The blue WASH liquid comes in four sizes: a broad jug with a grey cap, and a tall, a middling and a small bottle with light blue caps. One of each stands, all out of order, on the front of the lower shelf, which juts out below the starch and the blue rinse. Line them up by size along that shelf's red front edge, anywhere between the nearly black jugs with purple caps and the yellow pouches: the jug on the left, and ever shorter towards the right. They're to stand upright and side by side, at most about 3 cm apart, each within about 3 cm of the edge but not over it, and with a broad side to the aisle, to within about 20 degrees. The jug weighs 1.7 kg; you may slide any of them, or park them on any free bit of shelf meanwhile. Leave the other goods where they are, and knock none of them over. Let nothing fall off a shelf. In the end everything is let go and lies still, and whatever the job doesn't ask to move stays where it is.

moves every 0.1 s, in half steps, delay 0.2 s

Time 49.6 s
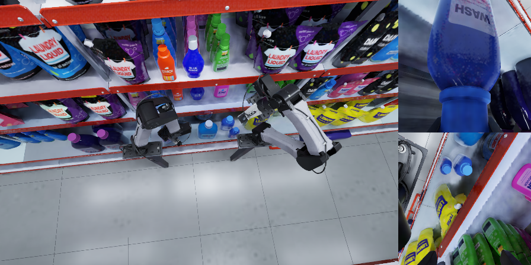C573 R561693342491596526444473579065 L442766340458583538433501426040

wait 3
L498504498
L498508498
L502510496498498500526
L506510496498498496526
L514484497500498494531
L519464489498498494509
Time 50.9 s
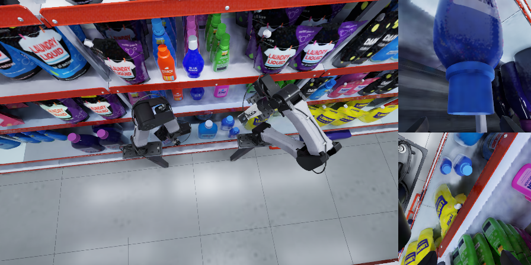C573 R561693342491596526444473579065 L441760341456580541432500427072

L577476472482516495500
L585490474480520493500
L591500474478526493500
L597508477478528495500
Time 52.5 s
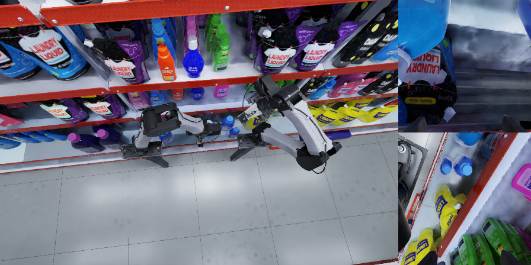C573 R561693342491596526444473579065 L492750344482583553403496474077

L595510479487530485500
L585510478487524485500
L577516480487520483500
L571522481487516483500
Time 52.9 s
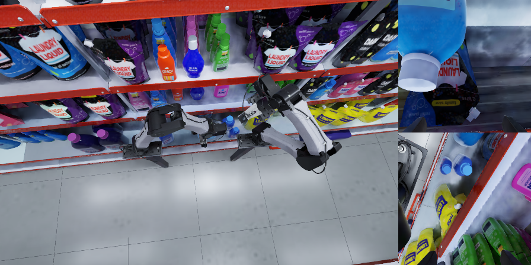C573 R561693342491596526444473579065 L500751345487583554401493488077

L567526483487514483500
L567524485487512481500
L567522485487512479500
L567520485487512479500
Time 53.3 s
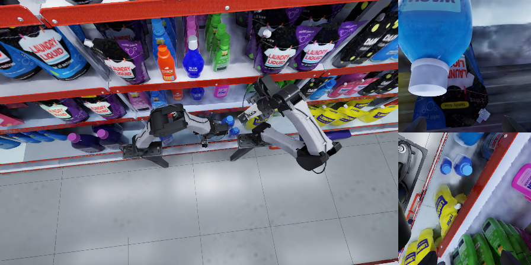C573 R561693342491596526444473579065 L503752345489583554401491493077

L567522485487510479500
L563520485487508479500
L559514483487506479500
L557510483487506479500
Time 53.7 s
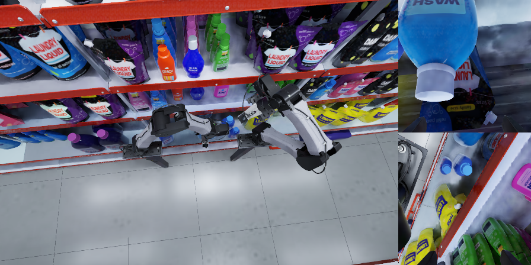C573 R561693342491596526444473579065 L505754346491584554400491497077

L555510483487506479500
L555510483487504479500
L553510483487504481500
L547510482487504483500
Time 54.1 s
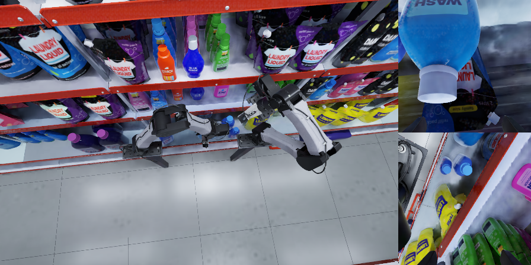C573 R561693342491596526444473579065 L506755346492584554400492498077

L533508484489504487500
L517508487492502492500
L508506490496500496500
L502504494
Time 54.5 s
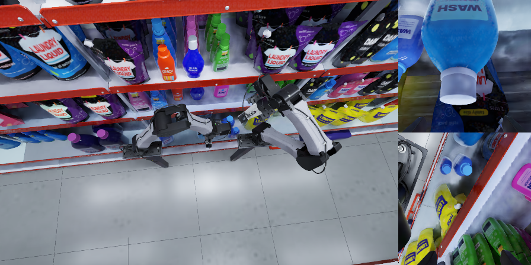C573 R561693342491596526444473579065 L511755345499586551400499500077

hold
hold
hold
hold
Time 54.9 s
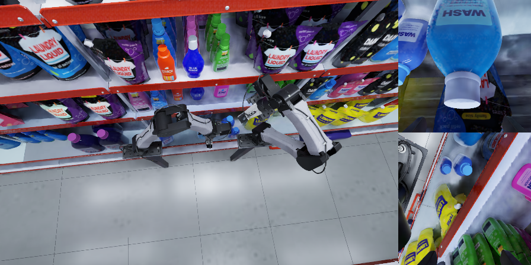C573 R561693342491596526444473579065 L512756344500587550400500500077

L502514510
L503526520
L505526522
L507524522
L509516526
L509516528
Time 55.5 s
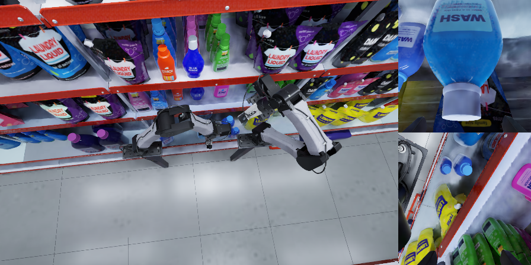C573 R561693342491596526444473579065 L512760344499587549400499500077

L505514526
L503510520
L503508518500502500492
L503510520500502500492
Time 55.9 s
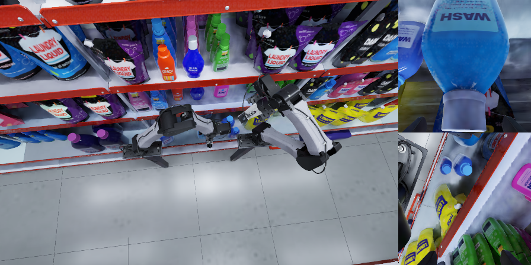C573 R561693342491596526444473579065 L513763346499587550400500499077

L503512522500502500495
L501512520
L501508516
L503502512
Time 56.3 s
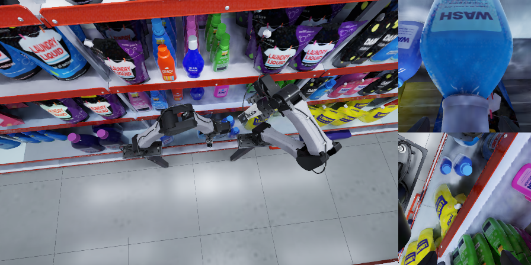C573 R561693342491596526444473579065 L513765348499587550400500500070

L501500512
L501500512
L499500512
L499500512
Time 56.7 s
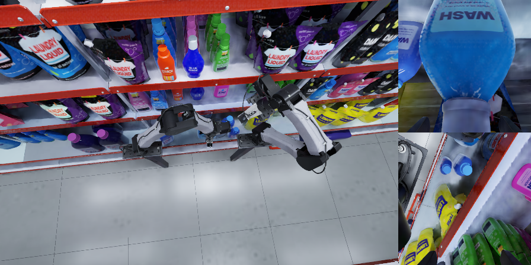C573 R561693342491596526444473579065 L513766348500587550400500500070

L500500510
L500500506
hold
hold
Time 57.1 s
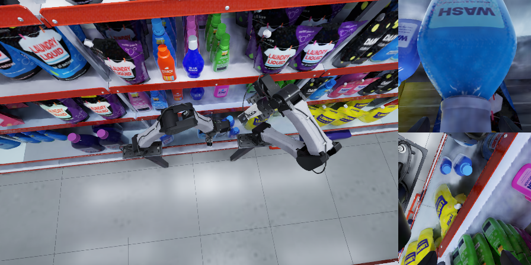C573 R561693342491596526444473579065 L513766350500587550400500500070

hold
L500500500500500500460
L500500500500500500460
L500500500500500500460
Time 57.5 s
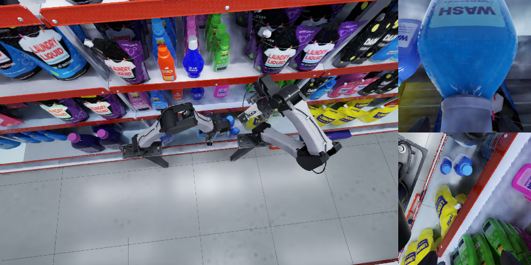C573 R561693342491596527444473579065 L513766350500587550400500501060

L500500498500500500460
L502500498500500498460
L502500498500500498460
L506492502502500496490
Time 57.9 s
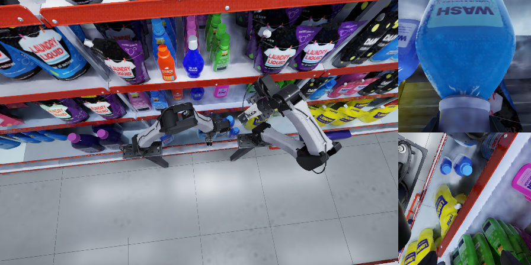C573 R561693342491596527444473579065 L513766350500587550400499500048

L508486506504498494490
L509480510504498494490
L511474515504498494490
L511474513504500494490
L511474513504500494490
L511474513504498494490
L511474513504500494490
L511476513504500494490
L513476513504500494490
L511476513504500494490
L511476511504500494490
L512476509504500496490
L512478509506500496490
L512478507506500496490
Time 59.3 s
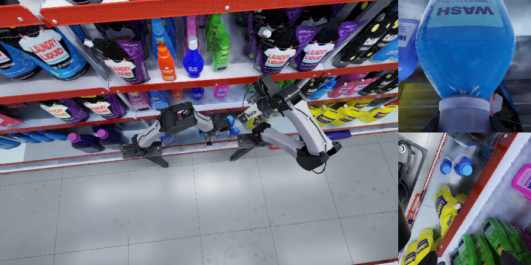C573 R561693342491596527444473579065 L513766350500587549400499500048

L514478509506500494490
L512478509506498494490
L512478507506500496490
L510480506506500496490
L512480507506500496490
L512480507506498494490
L512480507506498496490
L512480507506498496490
L512480507506498494490
L512480507506498494490
L512482507506498494490
L508486506504498496490
L504492508
L502496506
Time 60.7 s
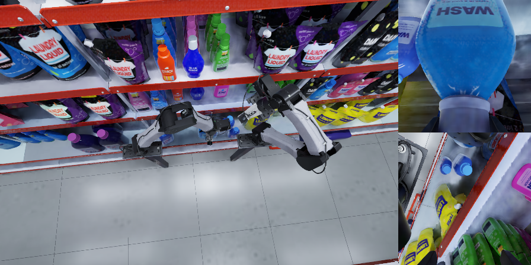C573 R561693342491596527444473579065 L514764350501587549400501500048

L500498504
L498500504
L498500504
hold
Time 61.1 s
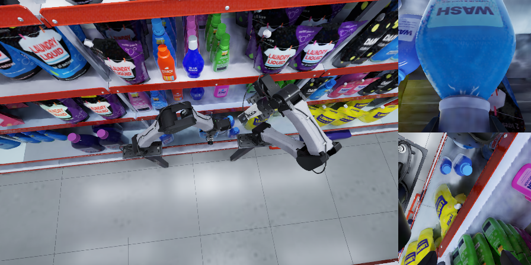C573 R561693342491596527444473579065 L514763351501587550400501500048

hold
hold
hold
hold
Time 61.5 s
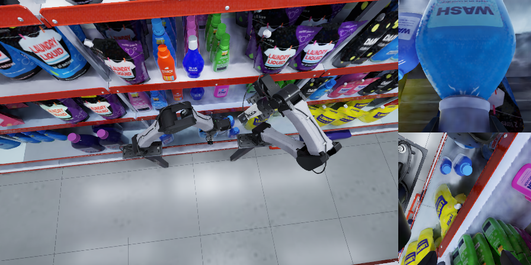C573 R561693342491596527444473579065 L514763351501586550400501500048

L482498497500498502490
L462494492498496502490
L433490487498494504490
L407490481496494506490
L411500484496494510490
L407512483496492510490
L403520485496490506490
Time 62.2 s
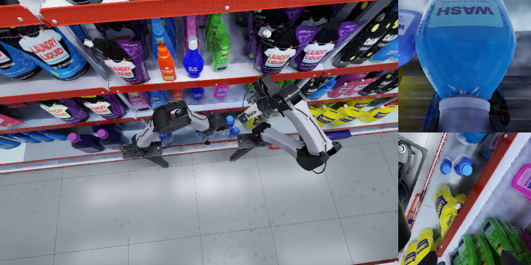C573 R561693342491596527444473579065 L507759349500586550400502497048

L411518488498490504490
L405516487498490504490
L409518487498490502490
L418518488498490502490
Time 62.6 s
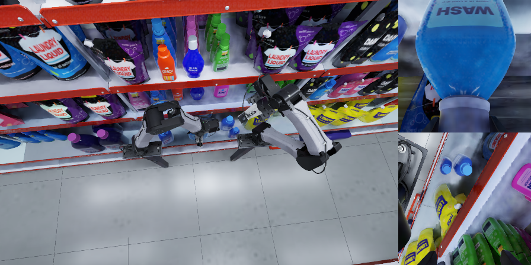C573 R561693342491596527444473579065 L495758347497587550400499494048

L424520490498492504490
L430524491498494504490
L434526491498494504490
L444526491498496504490
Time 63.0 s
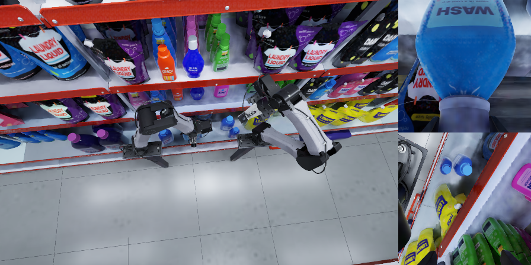C573 R561693342491596527444473579065 L486757346496587550400500491048

L448530491498496506490
L450532492498496506490
L450532494498496506490
L452530494498496506490
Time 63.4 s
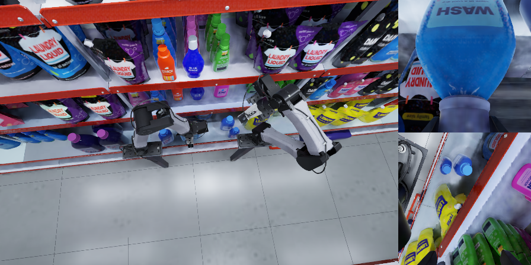C573 R561693342491596527444473579065 L482758345496587550401502489048

L454534494496498508490
L458540494496498508490
L460544494496498508490
L460544492496498508490
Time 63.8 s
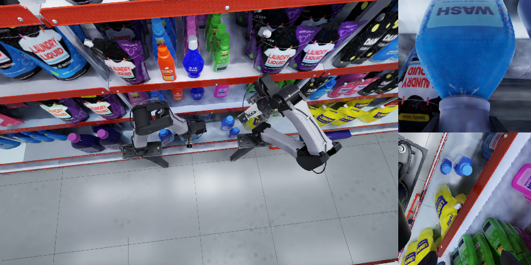C573 R561693342491596527444473579065 L480758345497587550401503489048

L460542490496500510490
L458542490495500512490
L454542490495500514490
L453542488495500514490
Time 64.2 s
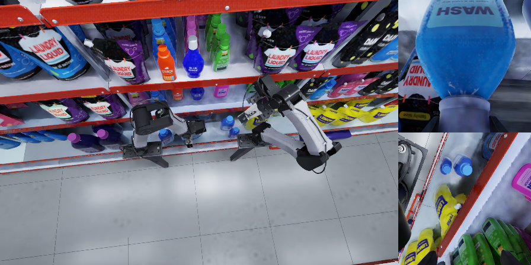C573 R561693342491596527444473579065 L481759345499586551401505488048

L453542488495500514490
L456540490495500516490
L464534492495500514490
L476524495495500512490
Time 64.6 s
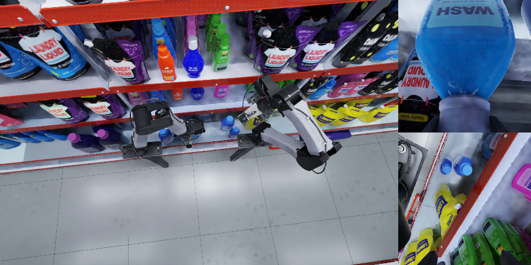C573 R561693342491596527444473579065 L479760345498586550401505488048

L486512495498500506490
L498504498
hold
hold
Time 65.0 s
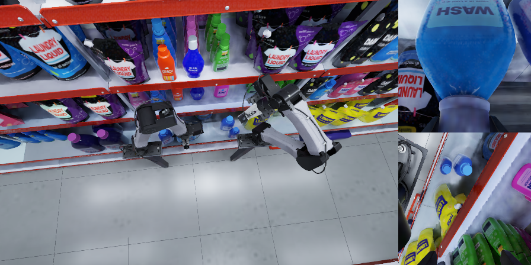C573 R561693342491596527444473579065 L475764344494587549401500487048

L496502498
L496502496
L496502496
L498508498
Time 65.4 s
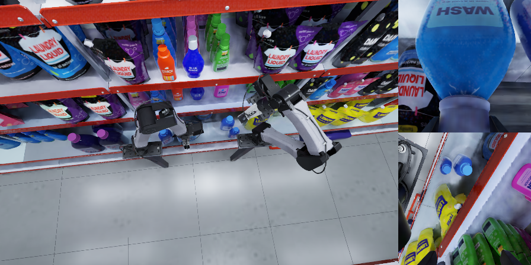C573 R561693342491596527444473579065 L476764344494587549401501487048

L500514498498500500490
L496518494496500502490
L494518492494500502490
L489522485492502504526
L481528477488502505526
